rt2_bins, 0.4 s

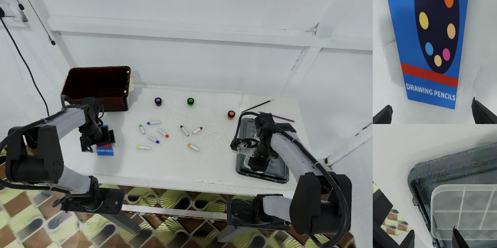R 178 -296 70, 0 -3 -100, 92 -40 2, 38. L 215 336 39, 1 0 -100, 42 -91 0, 84. Camera -168 -43 850, 55 3 -84, 8 -100 1

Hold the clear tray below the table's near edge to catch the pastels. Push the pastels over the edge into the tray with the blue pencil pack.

0 128 128 118 126 127 129 176 128 128 118 128 128 128 26
